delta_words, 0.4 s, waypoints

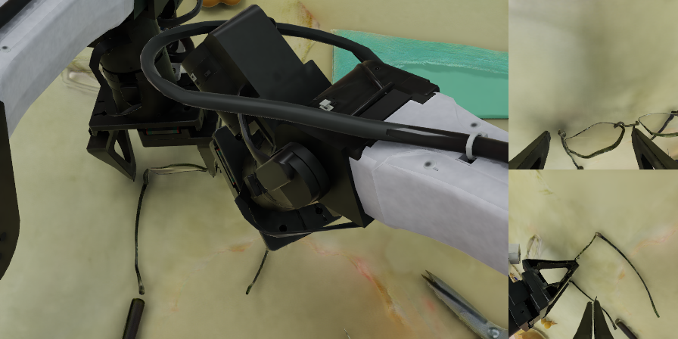R 1 602 339, -19 90 39, 44 44 -79, 0. L -81 675 402, 17 97 -20, 98 -18 -5, 76. Camera 700, 0 86 51, 100 0 0

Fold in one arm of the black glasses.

R right 0 tipaway 0 L down 1 tipaway 0 close 5
